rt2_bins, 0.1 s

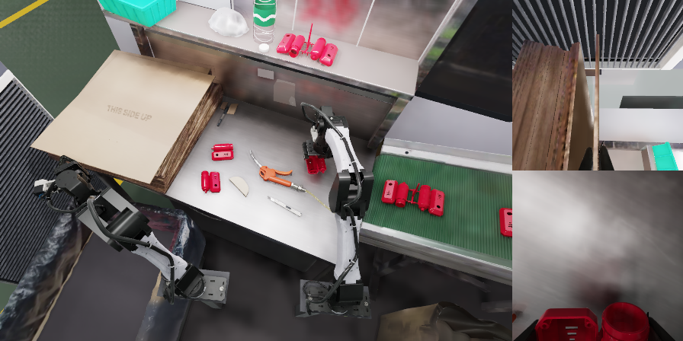R 512 -156 64, 16 3 -99, 17 -99 0, 73. L 322 704 199, 69 72 -1, 1 0 100, 4. Camera -106 35 962, 51 4 -86, 9 -100 2

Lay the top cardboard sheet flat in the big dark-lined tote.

0 128 128 128 128 128 128 88 128 128 128 128 128 128 255
